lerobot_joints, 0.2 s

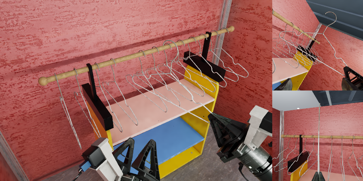R joints 73 88 99 29 49 -33, 234 24 611, 87 25 43, 27 -96 2, 2. L joints 10 63 77 27 56 -69, 268 208 589, 56 -75 37, -79 -34 50, 70. Camera -2 351 952, 73 -37 -57, -47 -88 -3
{"right_j1.pos": 72.6, "right_j2.pos": 87.7, "right_j3.pos": 99.0, "right_j4.pos": 29.2, "right_j5.pos": 49.0, "right_j6.pos": -33.3, "right_grip.pos": 2, "left_j1.pos": 10.0, "left_j2.pos": 62.5, "left_j3.pos": 77.1, "left_j4.pos": 27.1, "left_j5.pos": 56.2, "left_j6.pos": -69.3, "left_grip.pos": 75}

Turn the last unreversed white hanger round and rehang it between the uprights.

{"right_j1.pos": 61.3, "right_j2.pos": 76.1, "right_j3.pos": 95.5, "right_j4.pos": 1.9, "right_j5.pos": 22.9, "right_j6.pos": -0.6, "right_grip.pos": 0, "left_j1.pos": 10.0, "left_j2.pos": 62.5, "left_j3.pos": 77.1, "left_j4.pos": 27.1, "left_j5.pos": 56.2, "left_j6.pos": -69.3, "left_grip.pos": 75}
